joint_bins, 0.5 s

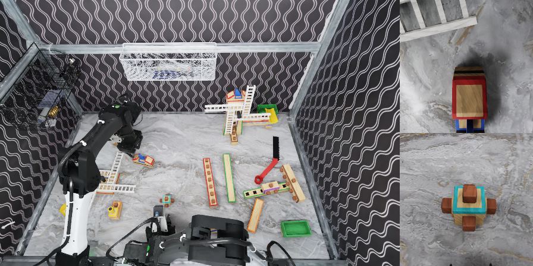R joints 86 116 63 -27 60 79, 172 39 42, 87 2 -50, 3 -100 1, 28. L joints -7 135 126 -81 1 -87, 445 193 89, 0 -1 -100, 96 -26 0, 45. Camera -101 -108 914, 62 1 -79, 1 -100 -1

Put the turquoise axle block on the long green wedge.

121 131 125 146 126 115 73 128 128 128 128 128 128 123
